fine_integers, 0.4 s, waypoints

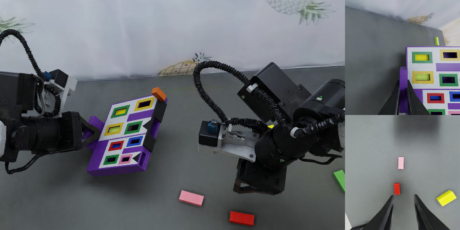R 181 -107 104, 9 36 -93, 95 -31 -2, 39. L 319 154 57, 38 -65 -66, -28 -76 58, 12. Camera -183 35 808, 58 -4 -81, -7 -100 0
18109,-10743,10402,-23201,-16795,-4314,3948,31888,15374,5653,23664,-1751,6169,1200

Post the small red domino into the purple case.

15431,-12463,9138,-20948,-15917,-7321,3981,31870,15378,5635,23667,-1749,6162,0
